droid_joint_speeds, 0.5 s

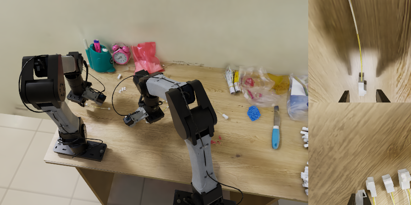R joints 39 118 83 -53 -1 -92, 228 58 29, 0 3 -100, 57 82 2, 10. L joints 16 83 40 -45 0 113, 188 363 30, 4 3 -100, -99 -12 -4, 34. Camera -244 -178 874, 53 25 -81, 43 -90 0

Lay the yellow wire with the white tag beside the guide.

[0.00, 0.09, -0.01, 0.04, 0.00, 0.00, 1.00, 0.00, 0.15, 0.00, 0.06, 0.01, 0.01, 0.97]
